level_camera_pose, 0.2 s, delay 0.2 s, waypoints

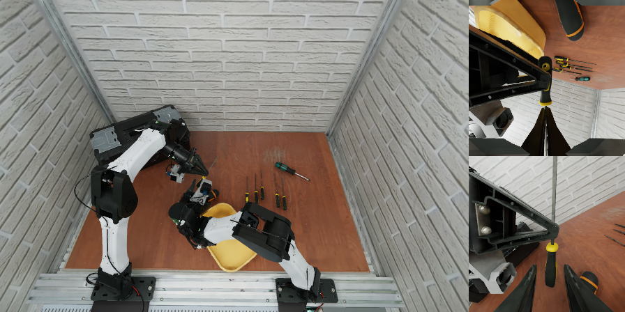R -124 742 442, 10 9 99, 88 45 -13, 39. L -100 691 461, 77 58 -28, 12 30 95, 3. Camera 888, 1 79 62, 100 -1 0
R469686361510509599588545487039 L475673365577558472512530595003

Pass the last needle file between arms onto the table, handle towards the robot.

R469686361510510599588545487000 L475673365577558473512529595000
